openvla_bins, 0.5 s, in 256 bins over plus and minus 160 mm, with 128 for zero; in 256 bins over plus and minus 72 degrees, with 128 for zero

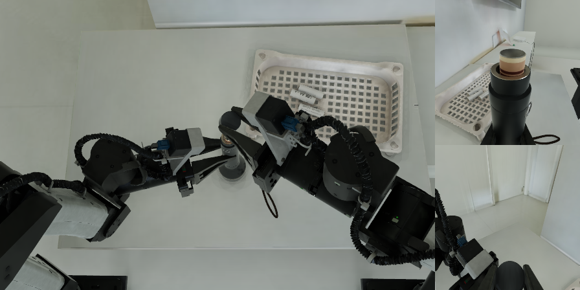R 21 -30 629, -79 -49 36, 58 -78 22, 26. L 15 9 758, 97 -24 9, 25 92 -30, 21. Camera 853, -5 -31 -95

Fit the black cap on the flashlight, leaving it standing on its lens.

129 133 141 127 129 128 52 128 128 128 128 128 128 0
